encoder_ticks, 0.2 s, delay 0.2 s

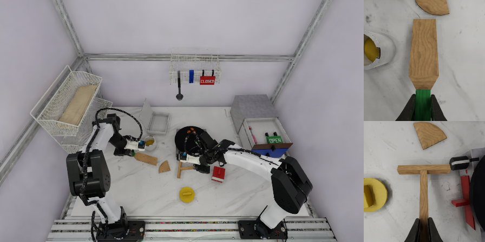R joints 42 96 67 -39 -13 -39, 256 -23 90, 11 39 -91, 99 -13 7, 12. L joints 9 101 79 -69 17 104, 322 300 107, 3 -30 -95, -99 9 -6, 17. Camera -126 54 890, 65 -1 -76, 0 -100 1
2521,3146,2805,1599,1905,1602,12,2145,3195,2950,1262,2244,3226,17

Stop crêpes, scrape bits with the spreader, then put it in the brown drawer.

2513,3190,2827,1570,1884,1586,0,2148,3218,2951,1249,2244,3242,0
